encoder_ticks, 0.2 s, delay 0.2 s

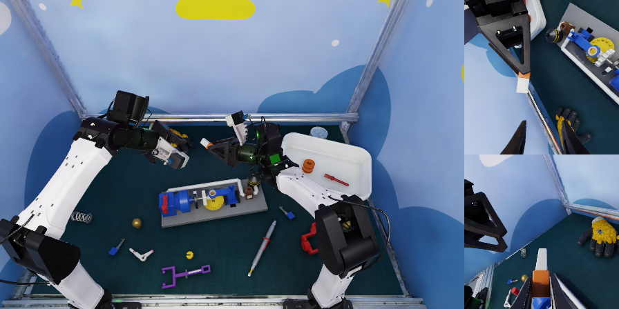R joints 22 99 70 18 -49 20, 405 -5 275, 32 94 -13, 81 -34 -48, 16. L joints -19 98 108 -60 27 109, 379 90 309, 39 -61 -69, -50 49 -72, 37. Camera -125 -58 883, 64 -1 -77, -1 -100 0
2303,3177,2848,2251,1493,2273,16,1828,3158,3272,1364,2355,3284,37

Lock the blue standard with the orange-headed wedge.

2303,3177,2848,2251,1493,2273,0,1765,3077,3121,1589,2257,3318,36
